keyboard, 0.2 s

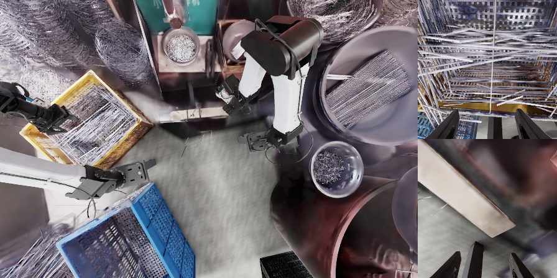R 179 756 184, -1 100 2, 67 0 74, 56. L -548 660 74, 9 97 -21, 70 8 71, 66. Camera 974, 8 100 2, 100 -8 0

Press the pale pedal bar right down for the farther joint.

L> d1 r6
